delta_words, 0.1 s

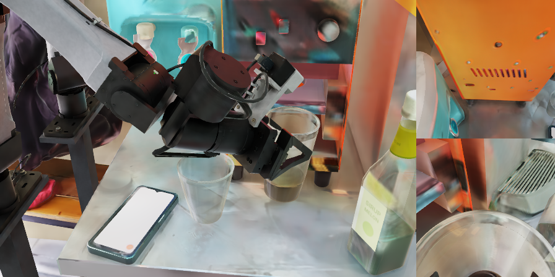R 110 334 555, 82 39 43, 45 4 -89, 70. L -139 81 857, 85 50 -13, -16 1 -99, 92. Camera 499, -1 51 86, 100 2 0

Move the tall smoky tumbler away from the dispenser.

R left 33 up 42 away 4 tipnear 1 ccw 2 tipright 1 close 10 L right 0 open 1
